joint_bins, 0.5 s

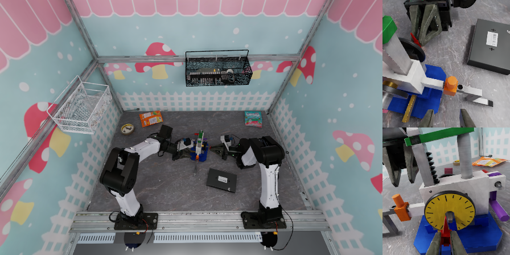R joints 9 130 45 82 -71 6, 367 -85 63, 17 99 -3, 97 -17 -17, 12. L joints -20 101 62 -24 51 56, 311 54 100, 0 -83 -56, -100 -1 2, 28. Camera -125 46 876, 63 -1 -78, -1 -100 0

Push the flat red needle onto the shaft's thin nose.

128 127 128 126 129 125 0 128 128 128 128 128 128 77
